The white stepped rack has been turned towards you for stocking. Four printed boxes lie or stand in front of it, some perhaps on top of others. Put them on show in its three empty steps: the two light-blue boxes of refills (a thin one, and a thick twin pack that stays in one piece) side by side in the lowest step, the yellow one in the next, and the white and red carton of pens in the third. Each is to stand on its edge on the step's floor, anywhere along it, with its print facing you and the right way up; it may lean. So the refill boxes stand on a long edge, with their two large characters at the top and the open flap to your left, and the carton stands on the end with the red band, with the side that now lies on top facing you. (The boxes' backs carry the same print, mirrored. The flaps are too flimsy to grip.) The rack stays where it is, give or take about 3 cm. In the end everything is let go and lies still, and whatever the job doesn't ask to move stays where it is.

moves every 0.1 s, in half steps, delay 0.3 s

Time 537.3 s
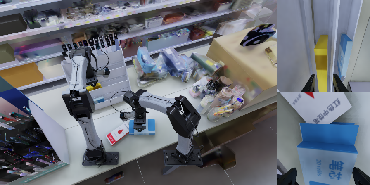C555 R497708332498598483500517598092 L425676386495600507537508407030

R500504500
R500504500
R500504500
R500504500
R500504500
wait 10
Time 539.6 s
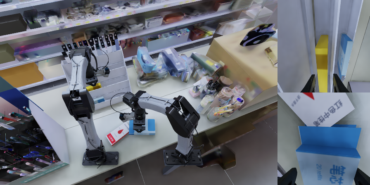C555 R496710332498599483501517599092 L425676386495600507537509407030

R510510492522502495500
R511508494516504497500
R513506494511504496500
R513506496510504497500
R512502498508502498500
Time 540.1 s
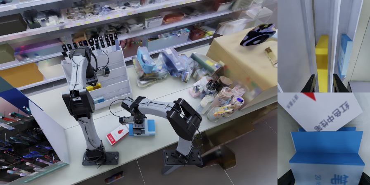C555 R495714330498600493500507600092 L425676386495600507537509407030

R512498498
R509492501
R507490502
R507490502
R507490502
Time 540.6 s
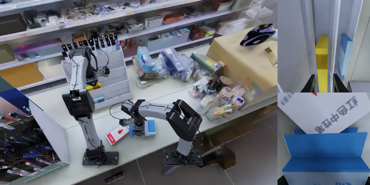C555 R496716329499600496501504600092 L425676386495600507537509407030

R505490503504502501460
R503490503504500501460
R501492504503500501460
R499494504503500501460
R499496503501500502460
R501498502500500500460
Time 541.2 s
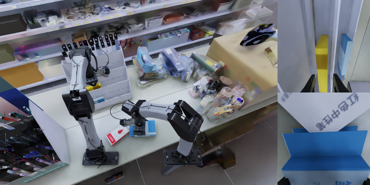C555 R497715329499600497502503600086 L425676386495600507537509407030

hold
R518482503 L526498489499500496500
R534466502 L552496479497500490500
R537458498504498501490 L576494469493500485540
R534462500509494501490 L592490460493498483540
R531468498513492500490 L593480457496496482521
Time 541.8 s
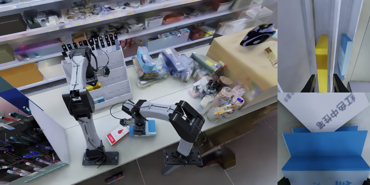C555 R498713329498600498502502600086 L426676386496600507537508408030

R525482498508494498490 L564478464499496485500
R513484502514490498490 L564476463499496485500
R508486504518488498490 L571480458497496484500
R508480504525486498490 L587482451494496483500
R503484503520488498490 L567480461498496486500
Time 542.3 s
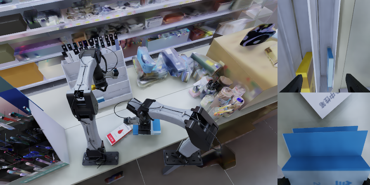C555 R503705328496600505501495600086 L441677381504600501537499407072

R499488509522488497490 L564480458497496484500
R495490512524486496490 L569480454497494484500
R494488513528484497490 L583480446494496481500
R495490512522488497490 L566480458497496484500
R496492514524488496490 L564478456495496485500
